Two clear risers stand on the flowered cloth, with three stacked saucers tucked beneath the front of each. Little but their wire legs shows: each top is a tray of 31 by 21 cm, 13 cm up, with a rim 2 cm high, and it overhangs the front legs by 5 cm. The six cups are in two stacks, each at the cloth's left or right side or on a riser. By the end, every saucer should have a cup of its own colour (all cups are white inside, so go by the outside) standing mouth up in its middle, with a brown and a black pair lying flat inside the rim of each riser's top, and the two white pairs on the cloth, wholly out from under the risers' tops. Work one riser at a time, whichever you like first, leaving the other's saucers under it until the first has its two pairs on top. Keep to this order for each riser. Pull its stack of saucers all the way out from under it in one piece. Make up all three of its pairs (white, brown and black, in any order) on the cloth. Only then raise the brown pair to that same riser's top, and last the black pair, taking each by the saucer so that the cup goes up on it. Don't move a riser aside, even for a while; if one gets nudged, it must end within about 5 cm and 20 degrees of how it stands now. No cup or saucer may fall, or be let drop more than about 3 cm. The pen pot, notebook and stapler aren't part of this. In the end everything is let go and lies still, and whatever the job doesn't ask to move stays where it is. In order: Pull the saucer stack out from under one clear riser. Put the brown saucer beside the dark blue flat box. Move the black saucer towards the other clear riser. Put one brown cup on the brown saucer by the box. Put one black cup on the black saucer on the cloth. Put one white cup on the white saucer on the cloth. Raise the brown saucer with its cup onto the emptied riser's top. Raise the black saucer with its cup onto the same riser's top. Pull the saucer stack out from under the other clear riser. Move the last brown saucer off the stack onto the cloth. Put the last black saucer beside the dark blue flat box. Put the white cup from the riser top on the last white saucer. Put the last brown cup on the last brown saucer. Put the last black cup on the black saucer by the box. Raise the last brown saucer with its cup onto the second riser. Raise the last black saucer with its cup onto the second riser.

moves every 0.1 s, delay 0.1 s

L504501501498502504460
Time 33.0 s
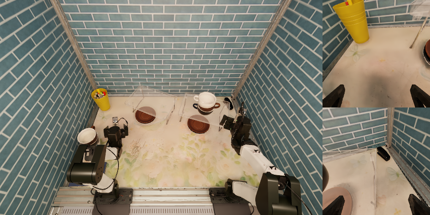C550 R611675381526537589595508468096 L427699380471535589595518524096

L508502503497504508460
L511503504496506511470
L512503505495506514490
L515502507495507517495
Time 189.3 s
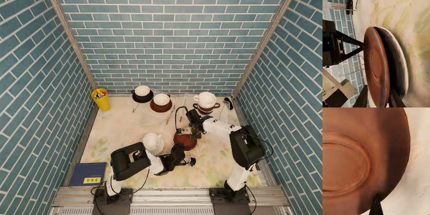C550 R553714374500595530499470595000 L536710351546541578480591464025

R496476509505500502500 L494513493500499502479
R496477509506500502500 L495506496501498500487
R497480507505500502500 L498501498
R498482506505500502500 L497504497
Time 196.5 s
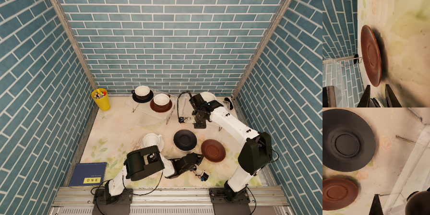C550 R553685375500595531499469595000 L565714334579540546466592480023

R497519500502513501500 L476492506498493501500
R496519502503516502500 L474488509498491500500
R494526504504518502500 L468488511498489499500
R494534505503519501500 L460490513499487500500
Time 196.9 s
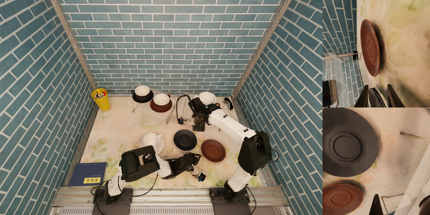C550 R554691374502595530510470595000 L559711333577541549465591478027

R495531505502517501500 L463495513499488500500
R496535509501517500500 L463498518499488499500
R498538511501517500500 L462501521499488498500
R498534510501514500500 L466502520500489498500
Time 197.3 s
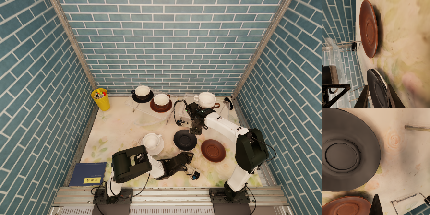C550 R554701375506595530525470592000 L547710336571543555466590474027

R499534501499509498500 L480497515501492497500
R499528496498505497500 L495491509501495495500
R499525493498503497500 L500489506501497495500
R499524494498502497500 L500491506500497495500
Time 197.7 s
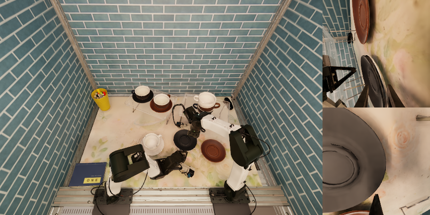C550 R554710374509596527532471590000 L541712339567544560466590472027

R499523496499501497500 L500492505500497496500
R499516499 L500494505500497496500
R498512501 L499494505500497497500
R498509503 L500495504
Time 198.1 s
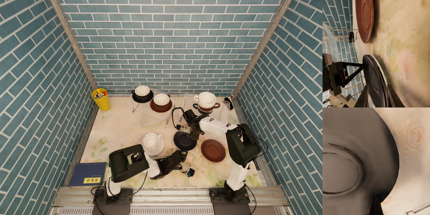C550 R555715373510596525532473591000 L541711339567542560468591472027

R500510501 L499497503
R502512498498501497500 L500499502
R504513497497501497500
R506515495496501496500
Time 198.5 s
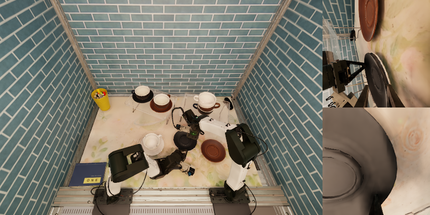C550 R554716374510596527532472590000 L540710340567541562470591471027

R507517494495501496500
R507518493495500496500
R507518492495500496500
R507517492495500496500
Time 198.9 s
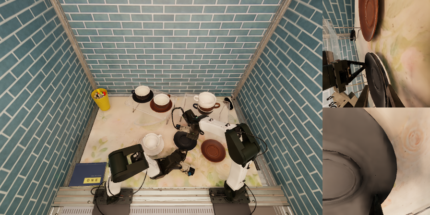C550 R554716374510596527532471590000 L540710340567541562470591471027

R507515493495500496500
R506515493495500496500
R506515493495500496500
R507515493495501496500
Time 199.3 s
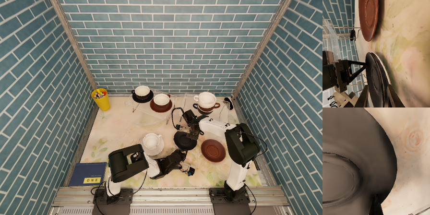C550 R554717374510596527532471590000 L540710340567541562470591471027

R506513493495501496500
R506511492495501496500
R506511493495501496500
R506510493495500497500
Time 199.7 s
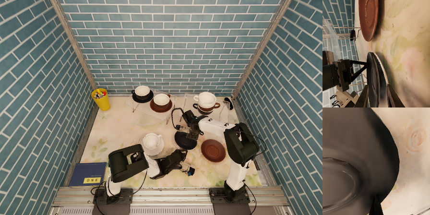C550 R554718374511596527532471590000 L540710340567541562470591471027

R504509492495500498500
R504507492496500498500
R504507492496500498500
R504507492496500498500 L501498501
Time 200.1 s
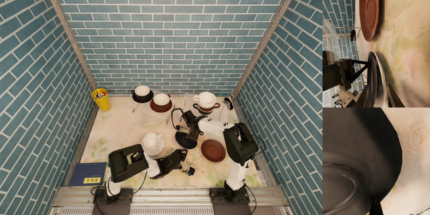C550 R555718374512596527532471590000 L541709340567541562471591471027

R504507492496500498500 L502494502
R504508492496500498500 L503493503
R504507492496500498500 L503494502
R503507492496500498500 L501495500
R503507492495500498500 L500497499
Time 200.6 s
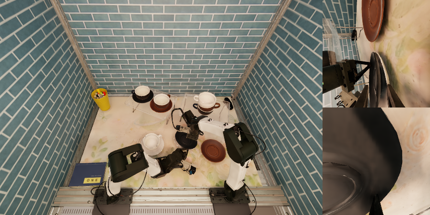C550 R555718374512596527532471590000 L542708341567540562471591471027

R503507492495500499500 L499498499
R503508492495500499500 L499498499
R503507492496500498500 L499498499
R504507492496500498500 L499497499
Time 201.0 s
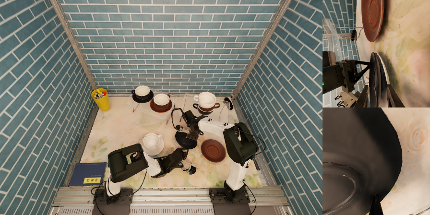C550 R555718374512596527532471590000 L542708341567541562471591471027

R504507492496500498500 L500497499
R503507492496500498500
R503508492495500498500
R503507492496500498500
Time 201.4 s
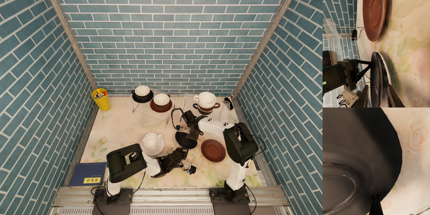C550 R555718374512596527532471590000 L542707341567541562471591471027

R503507492495500498500
R503507492495500499500
R503508492495500499500
R503507492496500498500 L497500506501498500500
R504507492496500498500 L493500511501497500500
R504507492496500498500 L490500517501495500500
R503507492496500498500 L488500519500494500500
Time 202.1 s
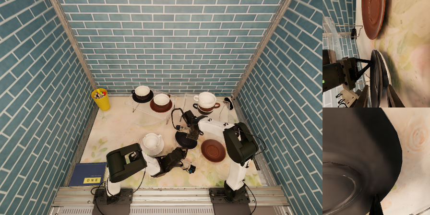C550 R555718374512596527532471590000 L540707343565541563470591471027

R503507492496500498500 L492500513500496500500
R503507492496500498500 L493500511500497500500
R503508492495500499500 L494500510500497500500
R503507492495500499500 L494500510500497500500
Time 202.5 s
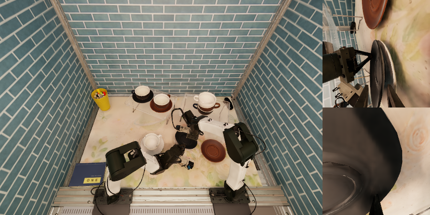C550 R555718374512596527532471590000 L537707348562541567472591470027

R503507492495500498500 L494500509
R504507492496500498500 L497500505
R504507492496500498500 L497501505500498500500
R504507492496500498500 L496501505
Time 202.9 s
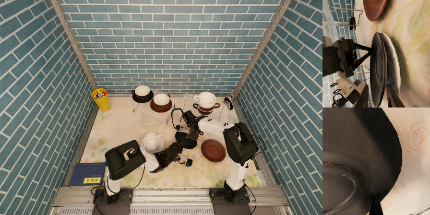C550 R555718374512596527532471590000 L535707351560541568472591469027

R503507492496500498500 L495500507500498500500
R503507492496500498500 L495501507500498499500
R503507492496500498500 L497500504
R503507492495500499500
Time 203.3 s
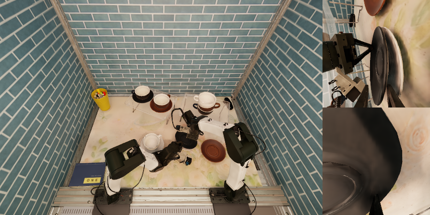C550 R555718374512596527532471590000 L534707353559541570473591469027

R503507492495500499500
R503507492495500499500
R504507492496500498500
R504507492496500498500
R504507492496500498500
R504507492496500498500
R503507492496500498500
R503507492496500498500
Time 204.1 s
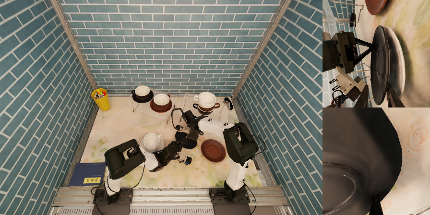C550 R555718374512596527532471590000 L534707353559541570474591469027

R503507492496500498500 L500503499
R503507492495500499500 L499503499
R503507492495500499500 L499503499
R503507492496500499500 L499503499
R503507493496500498500 L500507499495500503500
R503507493496500498500 L500511498490500506500
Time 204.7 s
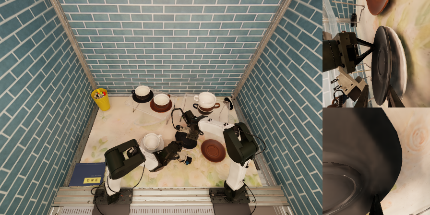C550 R555718374512596527532471590000 L534706353559540570474592469027

R499499499500500500500 L503509501489500507500
R495491505503500502500 L506503505490500506500
R492481509505500503500 L502507501494500504485
R490471513507500504500 L495516494496500504485
